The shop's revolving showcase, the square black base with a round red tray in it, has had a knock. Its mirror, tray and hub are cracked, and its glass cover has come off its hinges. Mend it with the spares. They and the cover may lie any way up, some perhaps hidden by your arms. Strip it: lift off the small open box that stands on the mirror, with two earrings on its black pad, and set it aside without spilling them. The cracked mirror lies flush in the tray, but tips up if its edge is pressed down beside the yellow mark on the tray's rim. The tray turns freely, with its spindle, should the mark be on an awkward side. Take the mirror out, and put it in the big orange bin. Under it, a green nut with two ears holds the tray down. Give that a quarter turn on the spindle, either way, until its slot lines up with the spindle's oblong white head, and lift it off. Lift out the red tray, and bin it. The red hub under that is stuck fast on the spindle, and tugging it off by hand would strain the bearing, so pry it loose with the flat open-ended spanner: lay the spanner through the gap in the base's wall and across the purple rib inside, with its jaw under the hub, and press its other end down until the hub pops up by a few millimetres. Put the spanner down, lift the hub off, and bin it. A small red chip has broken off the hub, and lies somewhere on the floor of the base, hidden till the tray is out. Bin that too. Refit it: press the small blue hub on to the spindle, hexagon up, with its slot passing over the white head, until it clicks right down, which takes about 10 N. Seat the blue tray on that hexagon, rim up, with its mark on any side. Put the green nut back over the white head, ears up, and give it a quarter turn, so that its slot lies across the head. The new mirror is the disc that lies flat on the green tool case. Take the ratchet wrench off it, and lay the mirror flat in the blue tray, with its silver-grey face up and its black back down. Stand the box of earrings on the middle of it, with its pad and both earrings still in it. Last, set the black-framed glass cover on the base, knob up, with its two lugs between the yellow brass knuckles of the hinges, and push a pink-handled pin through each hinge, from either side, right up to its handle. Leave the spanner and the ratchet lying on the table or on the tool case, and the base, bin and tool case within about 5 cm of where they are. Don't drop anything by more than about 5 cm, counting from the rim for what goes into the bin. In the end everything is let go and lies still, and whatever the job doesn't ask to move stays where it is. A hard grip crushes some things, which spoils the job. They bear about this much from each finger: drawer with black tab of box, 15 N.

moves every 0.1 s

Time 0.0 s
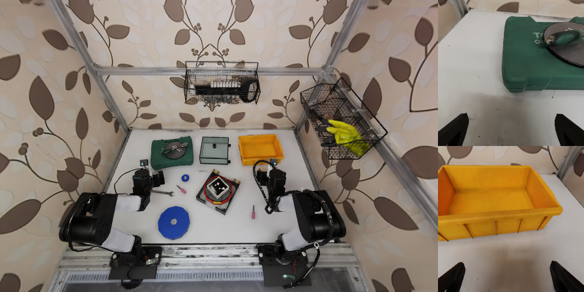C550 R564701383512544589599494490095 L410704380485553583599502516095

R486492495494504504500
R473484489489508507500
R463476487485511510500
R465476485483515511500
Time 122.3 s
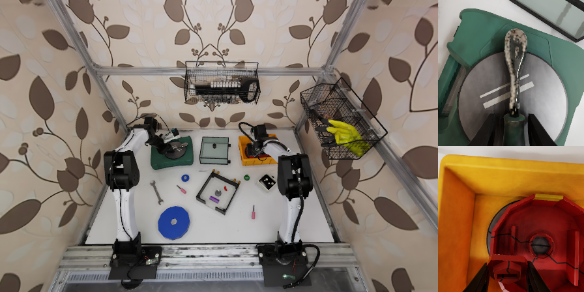C550 R547705416494587549599500513041 L432702416542588523548500412036

R501499500500500500521 L500500500500501500491
R501499500500500500514 L500499500500501500482
L500499501500501500482
L500498501501501500485
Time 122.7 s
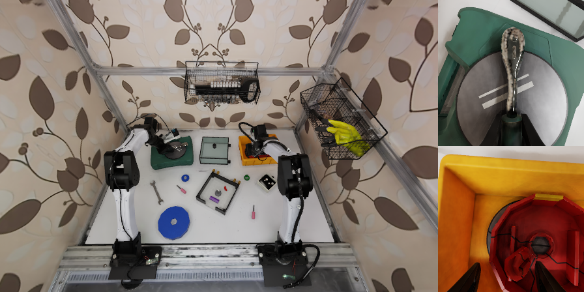C550 R547705416494587549599500513061 L432702416542588522548499412021

L500498502501500500486
L500498502501500500491
L500498501501500500491
L500498501501500500491
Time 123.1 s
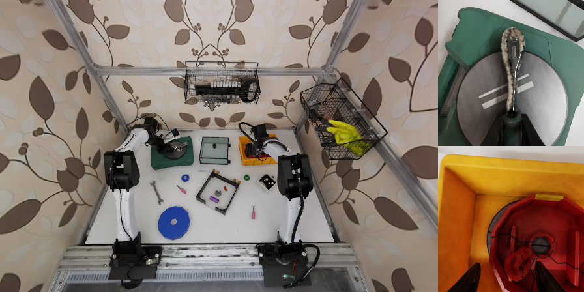C550 R547705416493587549599500514061 L432702416542588522548499412021

L500498501
R501486499 L500498501
R501473499
R501461500
R500448503
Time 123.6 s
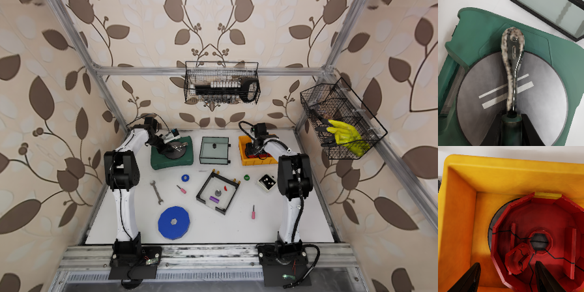C550 R547704415494588546599500514061 L432702416542588522548499412021

R492453491500500500492 L500483500
R485462477496499499492 L500468500
R479470466493498499495 L499455500
R474475462492498498490 L490455498501494500490
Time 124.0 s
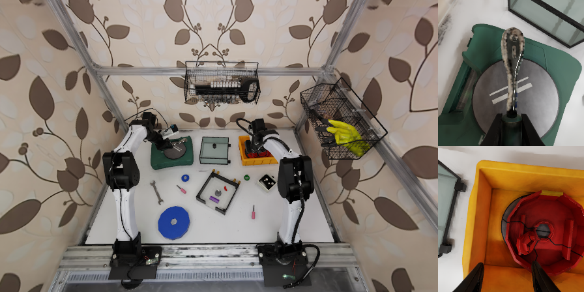C550 R542695410492591541598500517052 L432693418542587525548502412021

R474478461492499498491 L480462494498488500490
R478479464493500498495 L476471490496485500490
R480482462493501497491 L469465492498482500490
R480486460492501497491 L467458496502480500490
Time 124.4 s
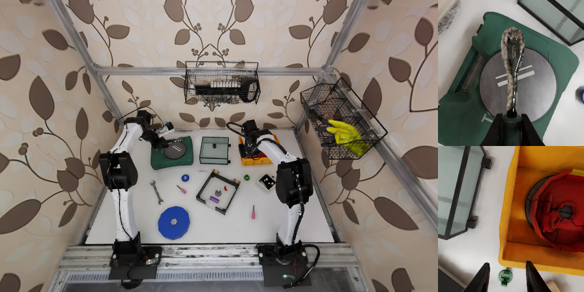C550 R533692399492594533598500522039 L425691416539589523558496418021

R482488462492502497495 L471454498505480500490
R482492460491501497495 L471457498506480500490
R482495458490502497495 L471465497505479500490
R484496460491502497500 L472474498503480500490
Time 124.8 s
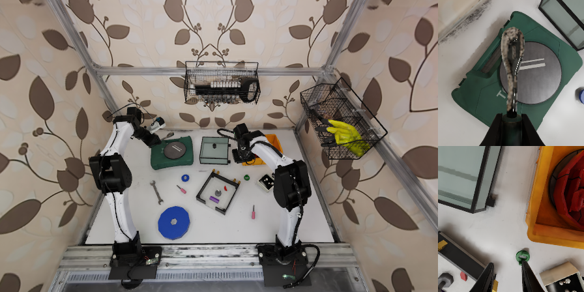C550 R525693389494597524597501524032 L417684415534589531571497430021

R483497459491501497500 L470481499503479501490
R482498459491501496500 L469484500504479501490
R484498462492501497500 L471484500504480501490
R483500461492501497500 L469485502506479501490
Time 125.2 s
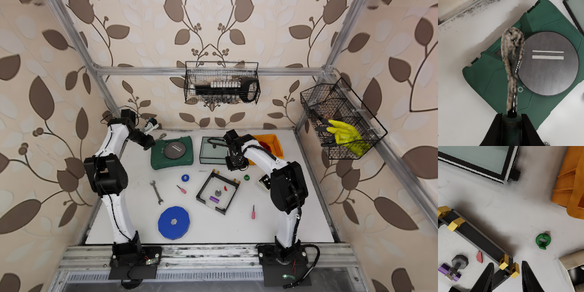C550 R517695377496599514596501527032 L409686414528590534582495444021

R483502460491502497500 L467488504507479502490
R484501463492502497500 L469490502507480502490
R482503463492501497500 L467496504507479502490
R482508462491501497500 L466500506508478502490
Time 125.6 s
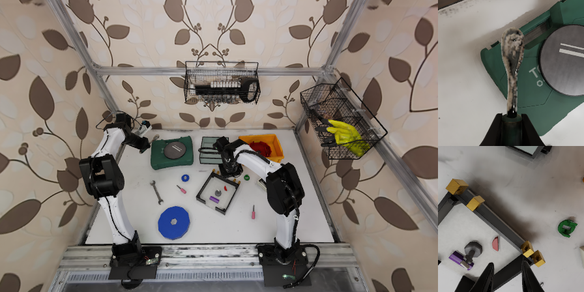C550 R511697369497600508596500529032 L401690413522590537590495457021

R484510463490501497500 L468500506508479502490
R492508473492502497500 L467504507508479503490
R499505484494503498500 L467505508509479503490
R505504491496504497500 L469505509509481503490
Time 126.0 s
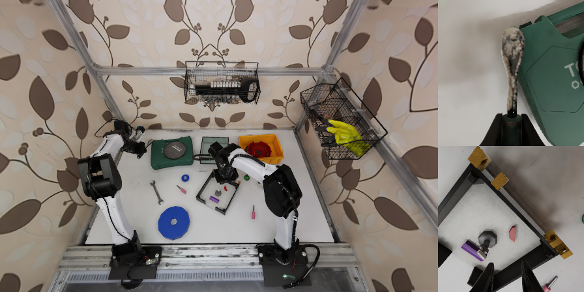C550 R505699361497600503595502530032 L393700412515591539597495475021

R506504493497503497500 L469508509509481503490
R507504494497503497500 L469511508508481504490
R506503494497502497500 L471515506507483503490
R505502495497501497500 L476510508506486503490
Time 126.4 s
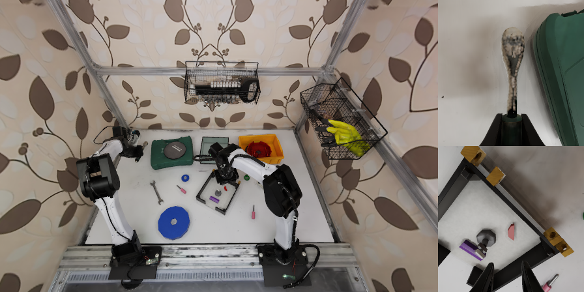C550 R506699360498600501596501528032 L385707412507590543599497490021

R504501496498501498500 L483509509506490503490
R502501498 L488512508505493502490
L492515505504495502490
L493515504503496502490
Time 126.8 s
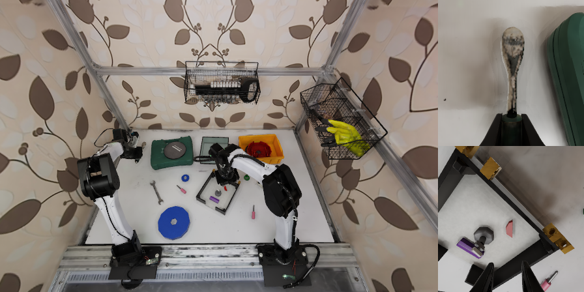C550 R507700359500600499596500527032 L384711413505589545600498494021

L493511504503496502490
L493506504503496502490
L494505504503496502490
L494507503503496502490
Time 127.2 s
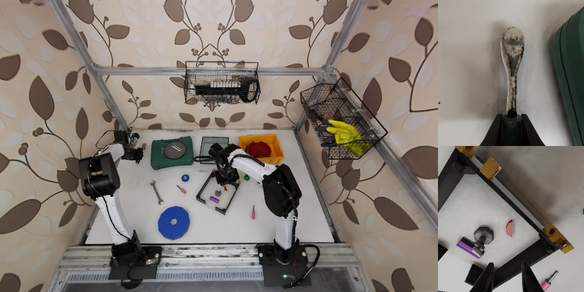C550 R507700359500600499596500527032 L383713414504589546600498494021

L494509502502496502490
L495509502502497501490
L495506502502497501490
L495502502502497501490
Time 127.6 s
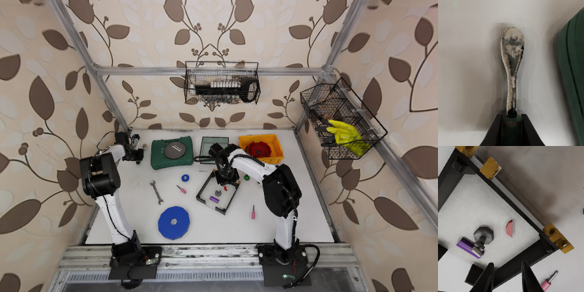C550 R507700359500600499596500527032 L383715414504589546600498494021

L495502501502497501490
L495502501502497501490
L495501501502497501490
L495501500501497501490
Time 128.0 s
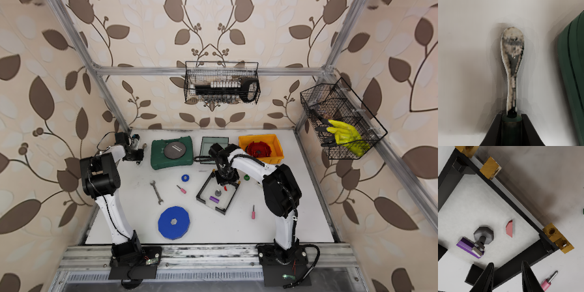C550 R507700359500600499596500527032 L383716414504588548600499495021

L496500499
L497500499
L498500499
hold
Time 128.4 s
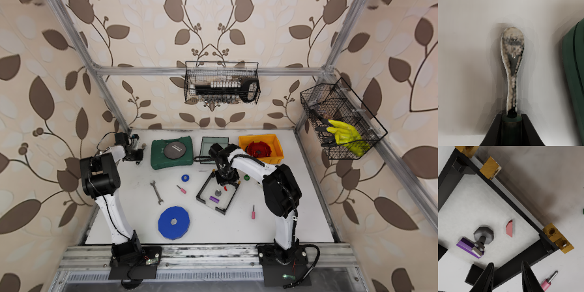C550 R507700359500600499596500527032 L382716414502588548600499497021

hold
hold
hold
R498514505502500501500 L500499499
R495528509504501503500 L500498499
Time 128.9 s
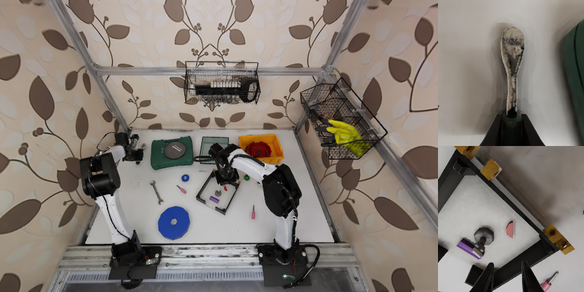C550 R507700360499600500596501527032 L382716414502588548600500497021

R494537510504501503500 L500498499
R498537505502501501500 L500498499500500500520
R500531502501501500500 L500498499500500500520
R503523499500501500500 L501498499500500500514
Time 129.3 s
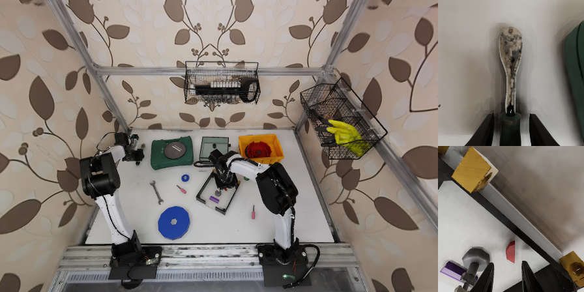C550 R506711360499600501596501527032 L382716414501588548600500497039

R504519497499501499500 L501498499
R504513497 L502483499
R503508498 L502468499
R503505499 L502460500
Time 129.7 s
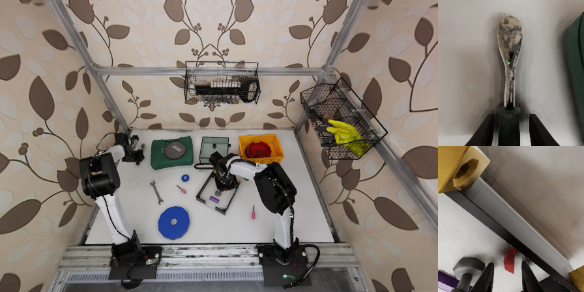C550 R506715360499600500596501527032 L382715412502589545600499497039

R503503499 L509448500501504502505
R503503498 L518445497501507503505
R503503498 L523451492499508503500
R503503498 L531457488497511504506
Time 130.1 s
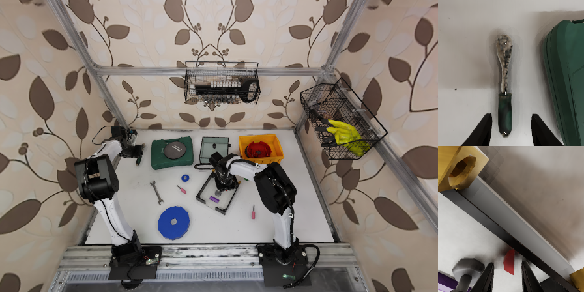C550 R507715360499600500596501527032 L385703411502590544600500495045

R502502499 L536461485495513504505
L534464485495513504500
L534465484495514505506
L535465482495514505506
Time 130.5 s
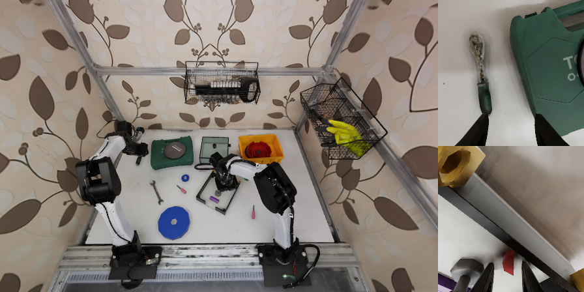C550 R507715359500600500596500527032 L395695406505593537599502483053

L533468482495514505500
L536470481495514505507
L538472480494515505507
L536475480495514505500
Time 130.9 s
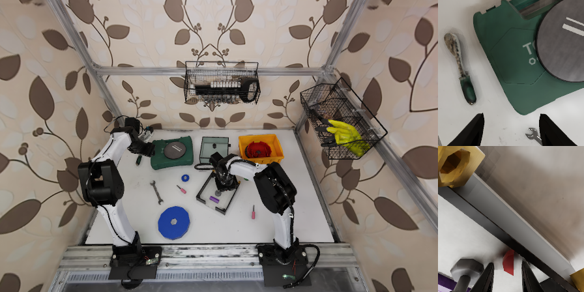C550 R507715359500600500596500527032 L405690402506595530596503472061

L538479479494515505500
L538482477494515505500
L535483479495515505500
L537488479495515505500
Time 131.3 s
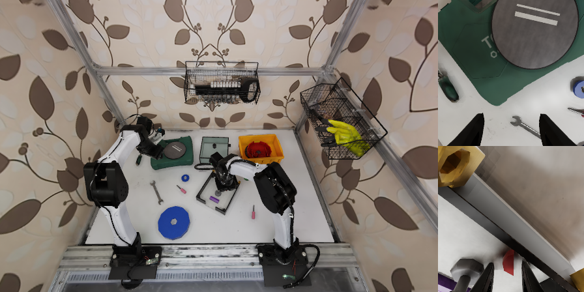C550 R507715359500600500596500527032 L419688395505598521590504457061

L537490479495515504500
L535492480495514504500
L535497480495515504500
L535501480495515504500
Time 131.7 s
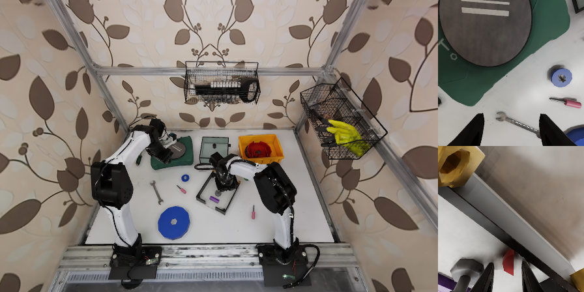C550 R507715359500600500596500527032 L430689389505599513583504445061

L533504482495514504500
L533512481494513504500
L531518480492513504500
L528523481491512504500
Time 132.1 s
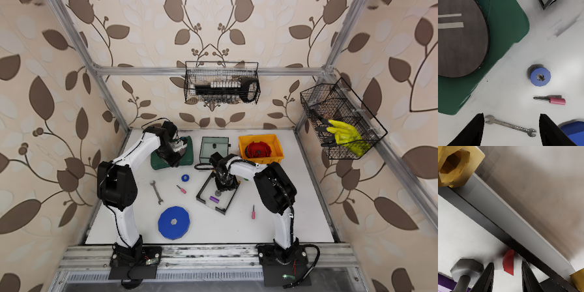C550 R507715359500600500596500527032 L441690385504599510576504435061

L519522485492509504500
L515523486493508504500
L512522487494507504500
L513521489494507503500
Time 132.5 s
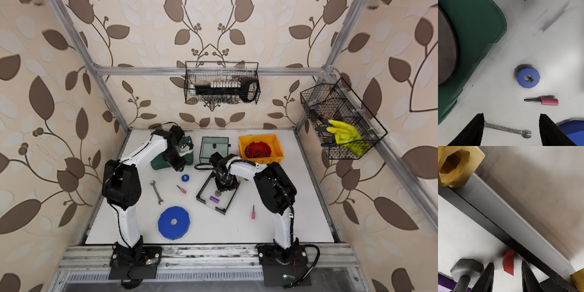C550 R507715359500600500596500527032 L446695381501600505572502430061

L513520492495506502500
L511518493495506502500
L509516494496505502500
L509515494496505502500
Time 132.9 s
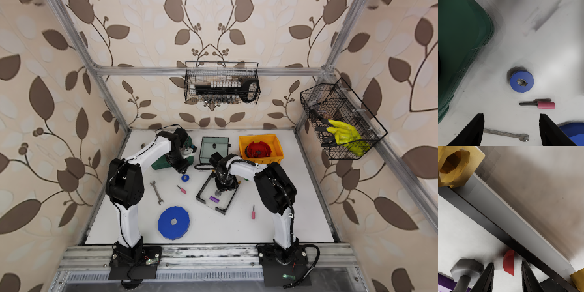C550 R507715359500600500596500527032 L449698380501600502570501428061

L509515493496505502500
L509516493496505502500
L507515493496505502500
L505512495497504502500
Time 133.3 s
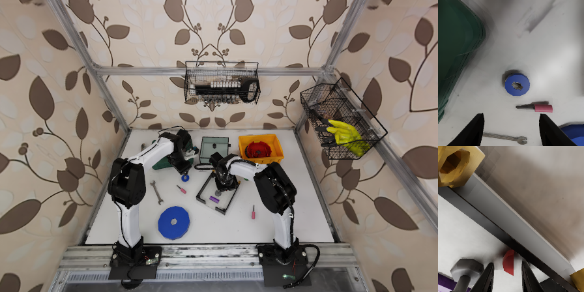C550 R507715359500600500596500527032 L450700379500600501568501427061

L504510495497504501500
L503509496497503501500
L503509495497503501500
L503509495497503501500
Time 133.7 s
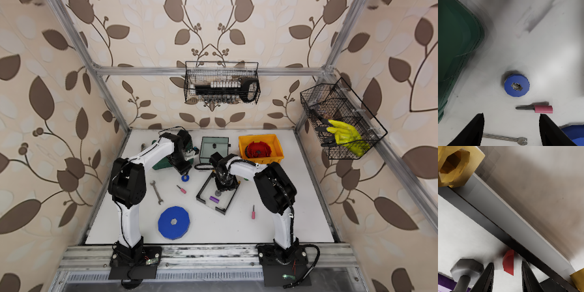C550 R507715359500600500596500527032 L451701379500600501567501426061

L502508496497503501500
L501505497
L500502499
hold
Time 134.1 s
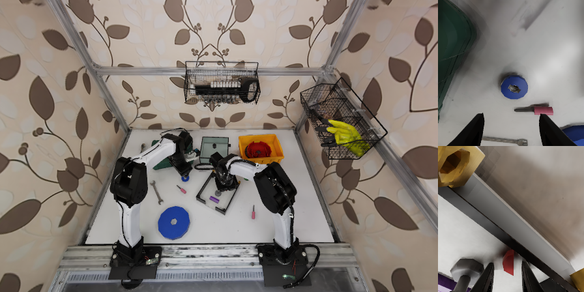C550 R507715359500600500596500527032 L451703378499600499566500425061

hold
hold
R501501499500500500494 L503513503502500499500
R501501499500500500494 L506527507504499498500
R500501499499499500488 L507534509505499498500
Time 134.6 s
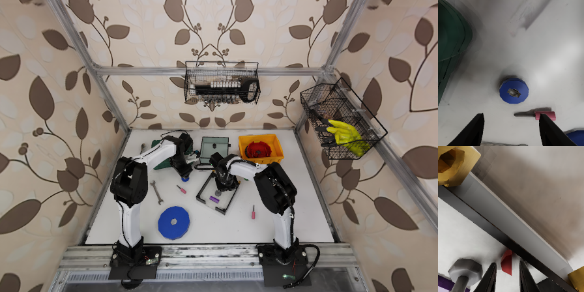C550 R507715359500600501596500527025 L451707378499600499565500424061

R499500499499499500488 L506531507503499499500
R499499499499499501488 L504524506502499499500
R499499500499500501490 L502519503501499499500
R499499499499500500492 L500518500500499500500
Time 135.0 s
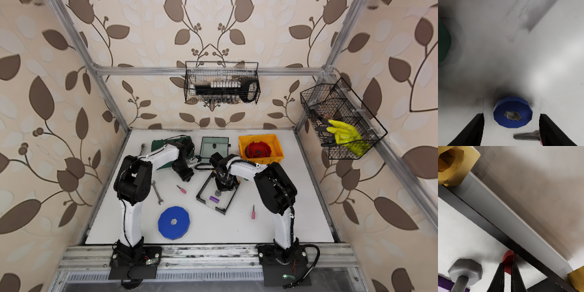C550 R507715359500600501596500527009 L452715378499600499565500424061

R498499499499499500494 L499513500
R498499499499499501495 L500508501
R499486500499500501495 L501503502
R499473500499500500504 L501501503
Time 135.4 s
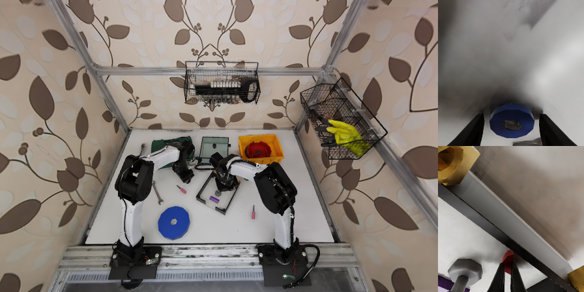C550 R508715359501600500596499527009 L452717378498600498565499424061

R498459500 L500501502
R496448503
R505448511504500503500
R515450517506501503500
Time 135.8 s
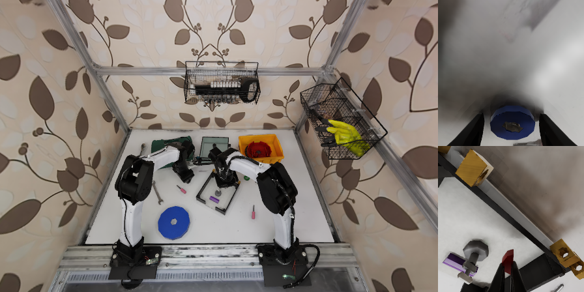C550 R508706360502600499596499526009 L452718378499600498565500424061

R521454521508502503500
R523456528510502503500
R523457530512501503500
R521460529512500503500
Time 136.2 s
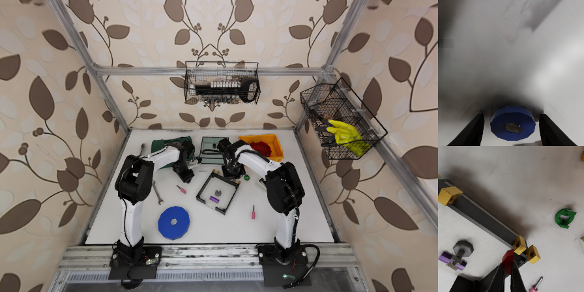C550 R515700367501600503598498522009 L452718378499600499565500424061

R523460532513500503500
R524460534514500503500
R522461534514500503500
R523463535515500503500
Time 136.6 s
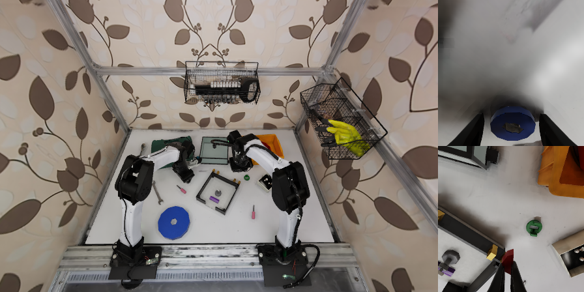C550 R524695376501600509598498518009 L452718378499600499565500424061

R523464537516500504500
R522465536516500504500
R524467540517500504500
R523468543519500503500
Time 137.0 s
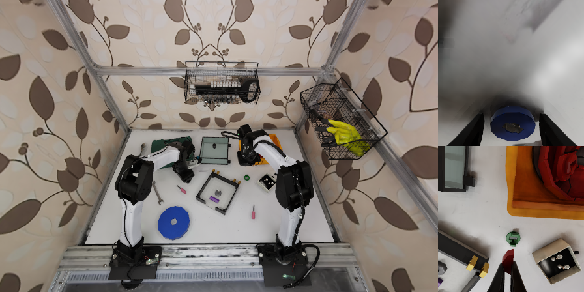C550 R534692385500599516599498514009 L452718378499600499565500424061

R521469542518500503500
R522473544519500503500
R523477546519500503500
R522482545518500503500
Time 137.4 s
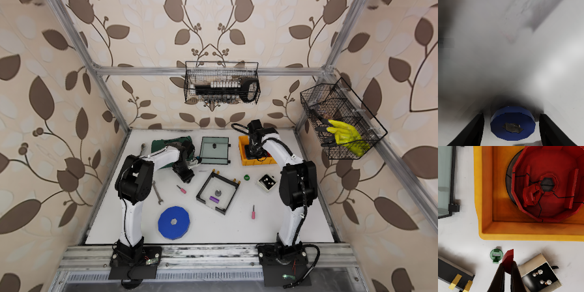C550 R543690395499596527599498510009 L452718378499600499565500424061

R522487545517500503500
R521493546516500503500
R519496544515500503500
R519499545516500503500
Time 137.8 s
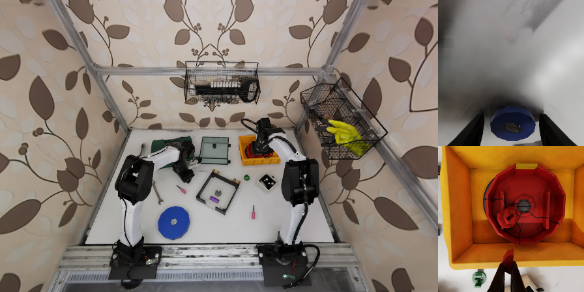C550 R552692404500593536600498506009 L452718378499600499565500424061

R519499546516500503500
R517500544516499502500
R510507533513498502500
R502508524511497502500
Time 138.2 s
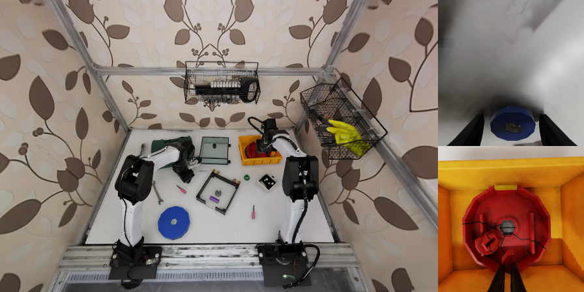C550 R559697412500591542600498503009 L452718378499600499565500424061

R496508517509497502500
R494506516508497502500
R494503516508497501500
R494500515507497501500
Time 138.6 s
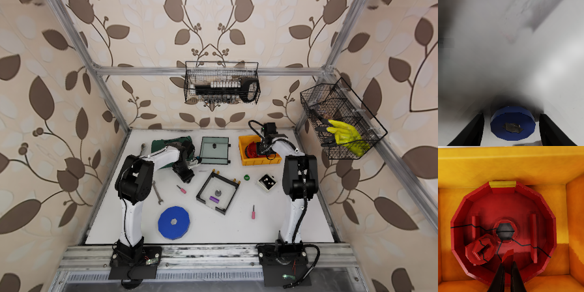C550 R560703413500590544600499503009 L452718378499600499565500424061

R494498514507498501500
R494498513506498501500
R494499512506498501500
R494500512506498501500
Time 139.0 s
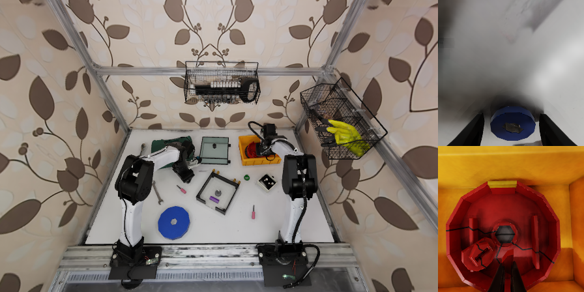C550 R560706414500589545600499503009 L452718378499600499565500424061

R495500511506498501500
R494497511506498501500
R494493512506498501500
R495491512506498501500
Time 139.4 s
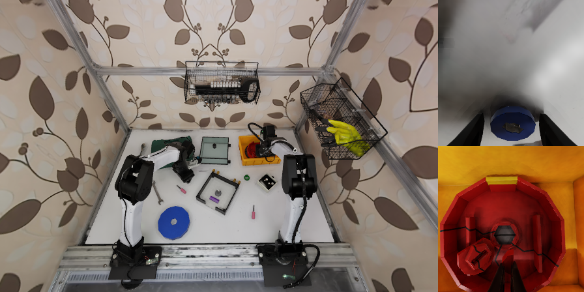C550 R560707414500589545600499503009 L452718378499600499565500424061

R495490512505498501500
R494491511505498501500
R495491511505498501500
R495490511505498501500
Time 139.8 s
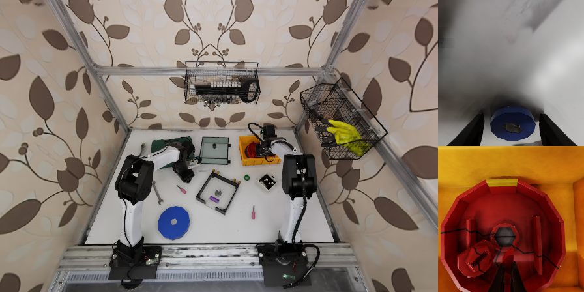C550 R560707414500589546600499503009 L452718378499600499565500424061

R495491509504498501500
R496492507503498501500
R497494505
R498497503
